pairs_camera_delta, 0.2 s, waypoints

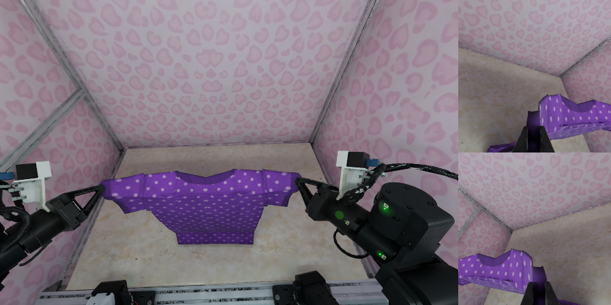R 167 68 435, -44 -43 79, 80 21 56, 11. L -298 86 432, 40 -45 80, 79 -26 -55, 11. Camera 832, -2 -67 -74

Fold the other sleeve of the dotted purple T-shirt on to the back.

R: position x=-1 y=-9 z=+5 rotation rx=+0.3 ry=-0.3 rz=+0.0 grip=-11 | L: position x=+0 y=-8 z=+5 rotation rx=+0.1 ry=-0.1 rz=-0.2 grip=-11
